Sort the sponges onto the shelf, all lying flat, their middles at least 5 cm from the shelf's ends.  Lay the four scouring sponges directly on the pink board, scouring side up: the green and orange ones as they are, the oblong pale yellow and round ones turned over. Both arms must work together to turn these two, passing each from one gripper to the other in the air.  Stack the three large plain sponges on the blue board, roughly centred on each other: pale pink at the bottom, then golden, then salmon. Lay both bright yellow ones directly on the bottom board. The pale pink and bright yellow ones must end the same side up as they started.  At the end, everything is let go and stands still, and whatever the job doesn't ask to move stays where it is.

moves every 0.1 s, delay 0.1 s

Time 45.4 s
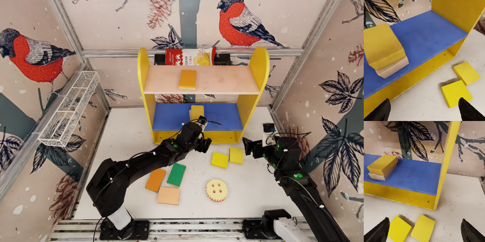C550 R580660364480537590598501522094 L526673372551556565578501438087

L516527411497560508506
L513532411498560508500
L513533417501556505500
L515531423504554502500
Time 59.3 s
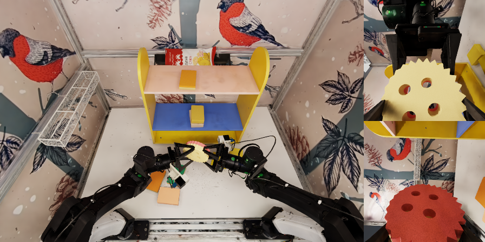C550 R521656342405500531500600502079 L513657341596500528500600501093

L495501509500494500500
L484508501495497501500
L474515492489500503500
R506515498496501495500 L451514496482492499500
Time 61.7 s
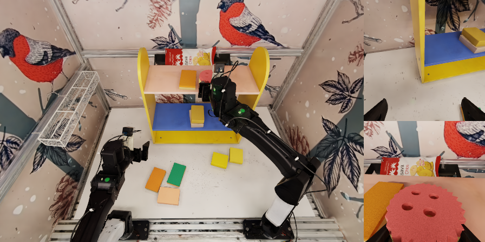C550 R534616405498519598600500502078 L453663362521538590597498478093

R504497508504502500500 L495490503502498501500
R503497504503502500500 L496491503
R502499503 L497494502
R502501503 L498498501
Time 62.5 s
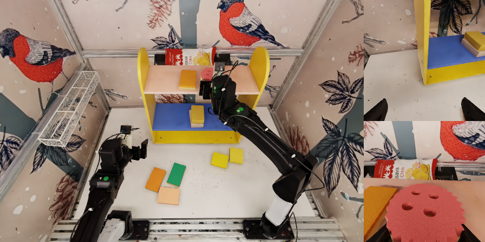C550 R535615407499515599600501501078 L452660362519536591598499480093

R500505502
R500506502
R500506502
R500506501
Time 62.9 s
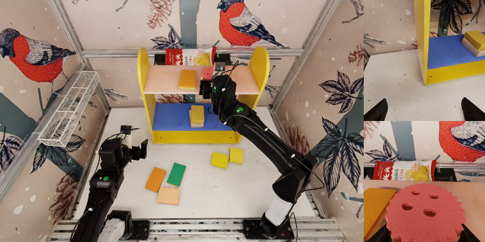C550 R535614407500515599600501500078 L451660362519537591598499480093

R500504500
R500502500
hold
hold
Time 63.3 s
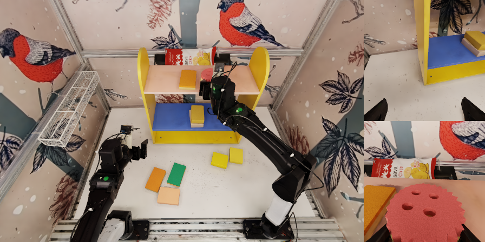C550 R535616407500516599600500500078 L451660362519537591598499480093

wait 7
R500499499500499500517
R499499499500499500517
R499499499500499500510
hold
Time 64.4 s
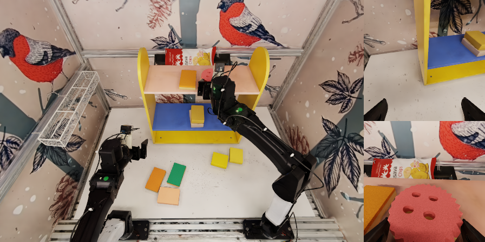C550 R536616407500516599600500500094 L451660362519537591598499480093

hold
hold
R501499495499500500500
R503499491498501499500
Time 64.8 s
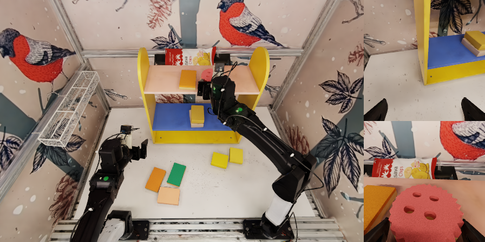C550 R535616407500516599600500500094 L451660362519537591598499480093

R502493480
R503487471499501500500
R496478456502496502500
R490472446504491504500
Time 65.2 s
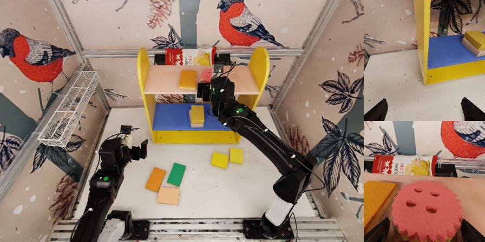C550 R534616404499518598600498501094 L451660362519537591598499480093

R483493441502483503500
R476516443500477501500
R468541445498472498500
R460551448498469497500
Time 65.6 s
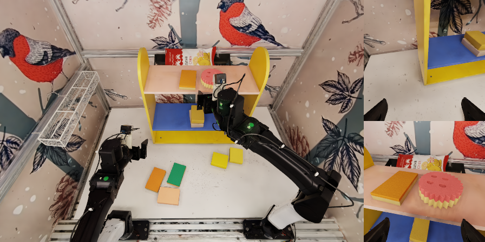C550 R530616386482518597598499518094 L451660362519537591598499480093

R456552448499467499500
R457548447500466501500
R459543445502465503500
R461540444503465504500
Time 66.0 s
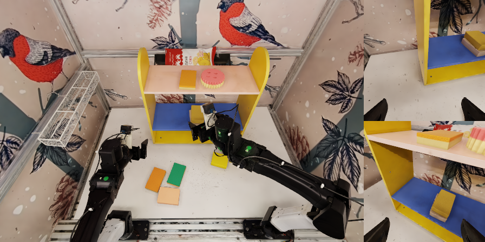C550 R519640370454527585587496549094 L451660362519537591598499480093

R462540443504465505494
R462540443504465505494
R464541442504465505494
R466540441504465505500
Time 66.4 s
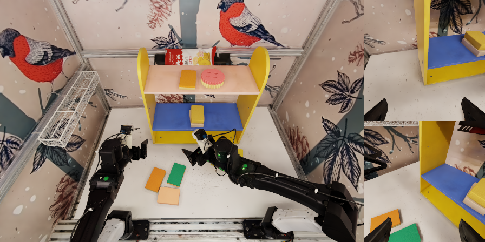C550 R509661353430531564566496575088 L451660362519537591598499480093

R468540440504466506500
R468544439504466506500
R471547441504467505500
R474547443504469505500
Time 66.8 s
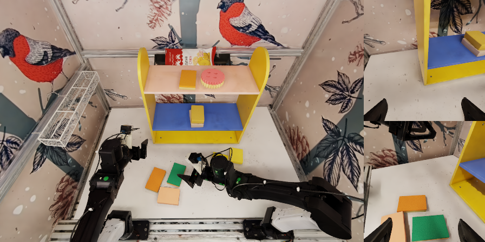C550 R501680335413532537539498592086 L451660362519537591598499480093

R480555455501476502500
R484565463499481499500
R490551477498488498500
R494531485499493500500
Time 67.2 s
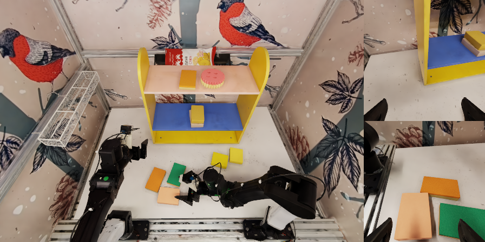C550 R496708322410542513515502599086 L451660362519537591598499480093

R495502492502496505500
R495494494503497506500
R498497494501497503500
R500501493
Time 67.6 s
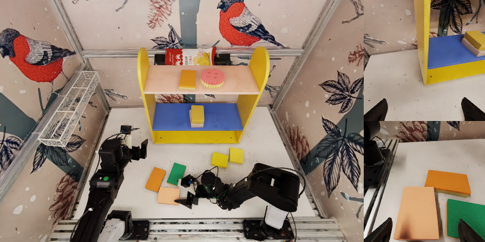C550 R495708321408538513514500599086 L451660362519537591598499480093

R501503493
R501503493
R501504494
R501503495
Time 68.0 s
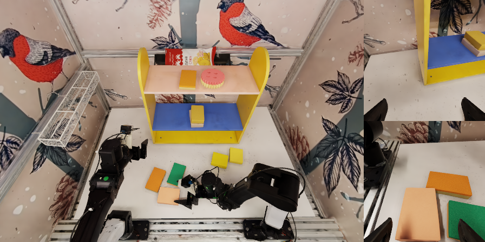C550 R495708321408538512513500599086 L451660362519537591598499480093

R501502498
hold
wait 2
R496498500502501503500
R493496500503501505500
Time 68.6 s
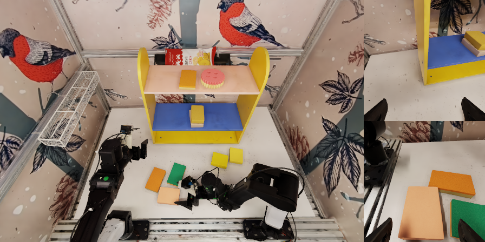C550 R495708320408537510511501599086 L451660362519537591598499480093

R491507499503500504500
R492517501502501502500
R493523503
R493522504501502501500
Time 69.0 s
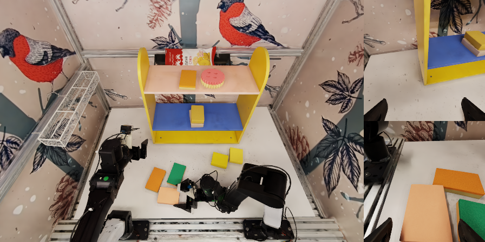C550 R494714318408537508509500600086 L451660362519537591598499480093

R493515506501502501500
R493510507501503501500
R491499508502503503500
R493494507502503503500
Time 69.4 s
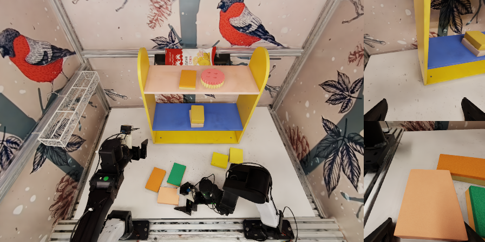C550 R494721317408539508509501600086 L451660362519537591598499480093

R494494506501503502460
R495494506501502501460
R495495507501502501460
R495495507501502501460
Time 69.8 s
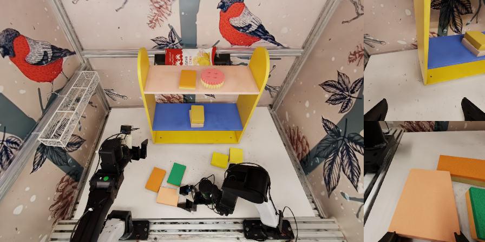C550 R493721317408539508509500600058 L451660362519537591598499480093

R495494507501503501460
R495495507501503501460
R496495506
R497497504
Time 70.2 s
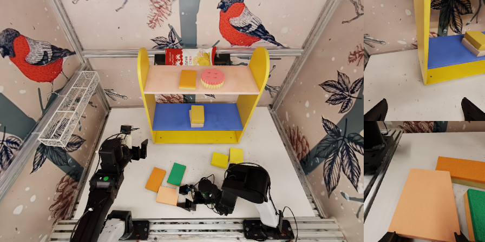C550 R493721318408538509510500599058 L451660362519537591598499480093

R499498502
R499498501
R499498500
R499497500
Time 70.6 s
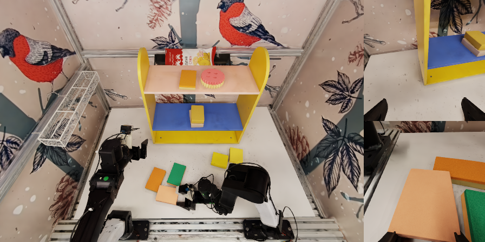C550 R492721319408539511511499599058 L451660362519537591598499480093

R499497499
R499498499
hold
hold
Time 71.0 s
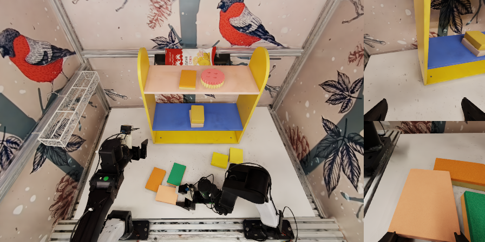C550 R492720319408538511511499599058 L451660362519537591598499480093

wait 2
R502500499499500499490
R503501498498500498490
R505496497498500497490
R507492495498500497490
R510493495498501495490
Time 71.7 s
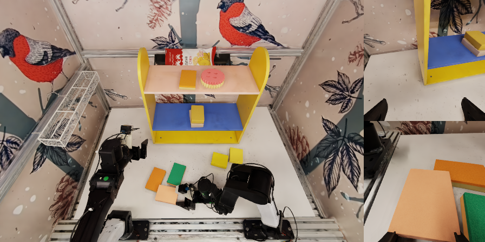C550 R492718319408538511512500599058 L451660362519537591598499480093

R514498494497502492490
R519493503497508491490
R521484512497513492490
R523472533499523494490
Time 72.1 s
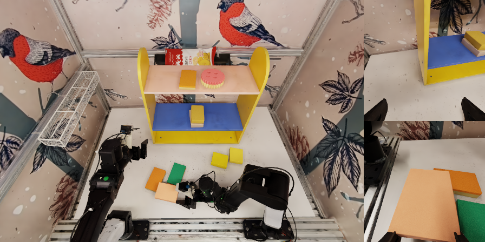C550 R493710319409538514515500599058 L451660362519537591598499480093

R525469550500531495490
R527469564500537494490
R528466573501541495490
R530461575502543496490
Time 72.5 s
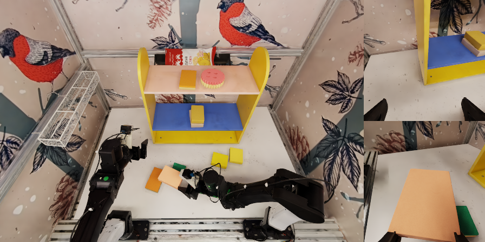C550 R497694332415536539540498591058 L451660362519537591598499480093

R533460573502543497490
R536462572500544497490
R539462572500545497490
R543467573498546497490
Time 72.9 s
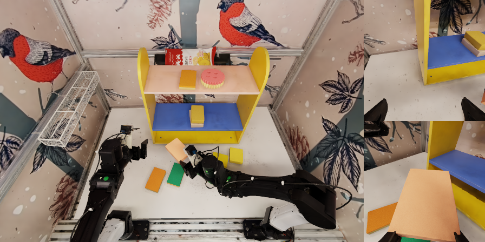C550 R504674356441532574577496564058 L451660362519537591598499480093

R546473574497547497490
R543483577496545499490
R539490578495542500490
R532505578496534500490
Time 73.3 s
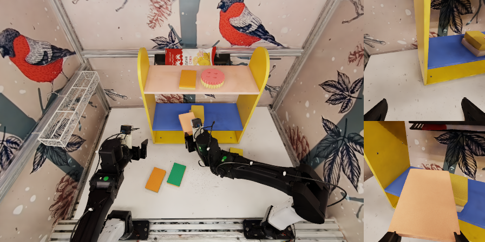C550 R513660377471529591595500530058 L451660362519537591598499480093

R527516578496527500490
R521526558496517497490
R514529539495510496490
R508521517497505496490
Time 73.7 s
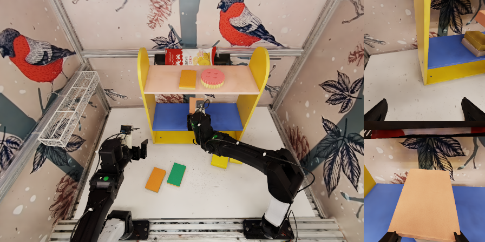C550 R521661400496530595600503504058 L451660362519537591598499480093

R502511508498502498490
R501508505
R501508505
R501508505
R501509505
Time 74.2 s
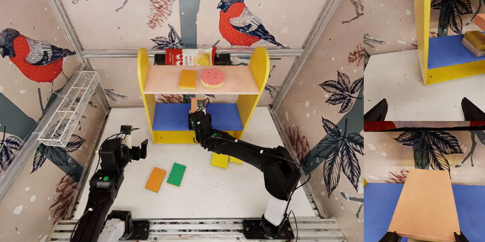C550 R522663402498532595600502502058 L451660362519537591598499480093

R500509504
R501509503
R501506502
R501501501
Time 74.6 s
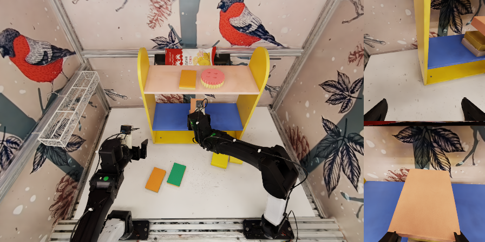C550 R521665403498533594600500502058 L451660362519537591598499480093

hold
hold
hold
hold
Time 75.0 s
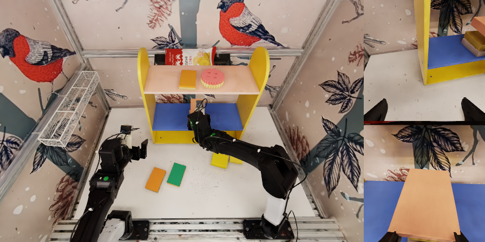C550 R521665403499533594600500501058 L451660362519537591598499480093

hold
R501502502502501501490
R501504503503501502490
R502512503502501501490
R503522502500501500490
R504525500
R504524499
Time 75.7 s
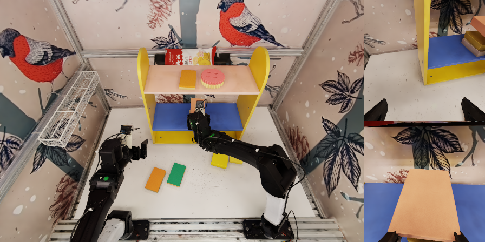C550 R521667404499532595600501500058 L451660362519537591598499480093

R503516498499500499525
R503510499500500500525
R503508499500500500522
R503508499
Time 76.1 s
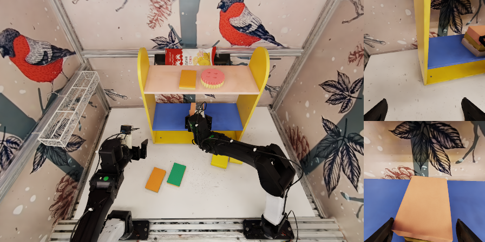C550 R521669404500532595600501500081 L451660362519537591598499480093

R503509498
R503509498
R504508493499501499500
R505503488499502499500
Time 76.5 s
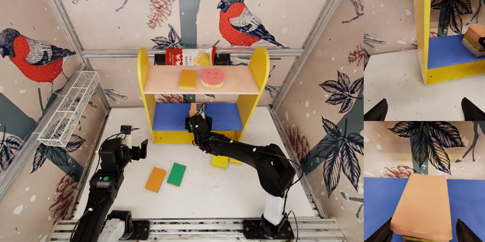C550 R522671404500533594600500500081 L451660362519537591598499480093

R505494475499503500500
R506484465500504501500
R510480450501505503500
R515479442502507505500
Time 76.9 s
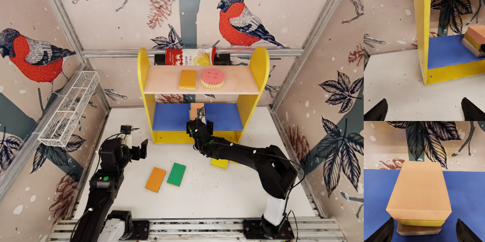C550 R524674398503535594600498497081 L451660362519537591598499480093

R530501441500512505500
R541523444498515504500
R550542446497517502508
R552549448498518502508
